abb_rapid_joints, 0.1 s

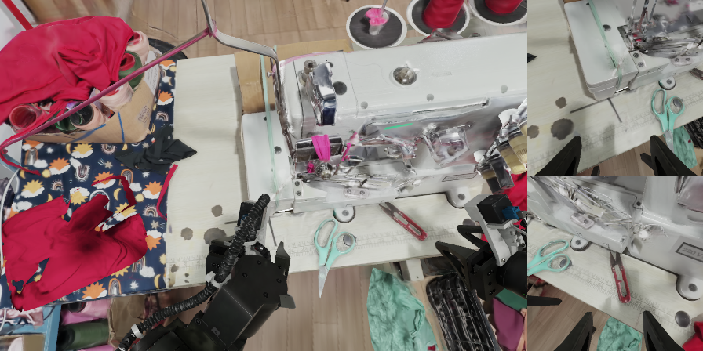R joints -41 76 44 -44 -45 -69, 261 -262 100, 59 42 -69, 55 -83 -3, 46. L joints -40 51 32 -26 -18 -22, 240 53 132, 72 -21 -66, -22 -97 7, 63. Camera 133 36 649, 40 2 -92, 2 -100 -1
T_ROB_R: MoveAbsJ [-41.4,76.5,44.4,-44.3,-45.1,-69.0], vmax, fine, tool0;
T_ROB_R: g_MoveTo 46.3;
T_ROB_L: MoveAbsJ [-40.4,50.5,32.4,-26.2,-18.0,-22.1], vmax, fine, tool0;
T_ROB_L: g_MoveTo 62.6;

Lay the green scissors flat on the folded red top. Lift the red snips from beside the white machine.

T_ROB_R: MoveAbsJ [-44.4,86.9,44.2,-41.8,-52.6,-84.1], vmax, fine, tool0;
T_ROB_R: g_MoveTo 45.7;
T_ROB_L: MoveAbsJ [-47.6,55.3,27.9,-12.3,-23.5,-24.9], vmax, fine, tool0;
T_ROB_L: g_MoveTo 62.1;
